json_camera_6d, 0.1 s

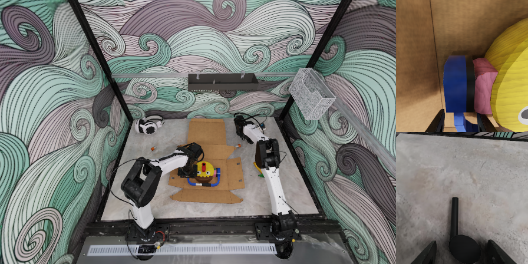R 399 35 1111, 72 20 66, 28 79 -55, 56. L -52 250 905, 2 60 80, 100 3 -4, 35. Camera 890, -1 -65 -76
{"right": {"position": [0.399, 0.035, 1.111], "rotation": [0.630, -0.582, -0.513, 0.284, 0.788, -0.546], "gripper": 0.056}, "left": {"position": [-0.052, 0.250, 0.905], "rotation": [0.048, -0.802, 0.595, 0.999, 0.028, -0.043], "gripper": 0.035}}

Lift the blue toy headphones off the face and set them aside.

{"right": {"position": [0.398, 0.035, 1.111], "rotation": [0.631, -0.582, -0.513, 0.284, 0.788, -0.546], "gripper": 0.056}, "left": {"position": [-0.054, 0.258, 0.913], "rotation": [0.049, -0.788, 0.614, 0.999, 0.038, -0.030], "gripper": 0.034}}
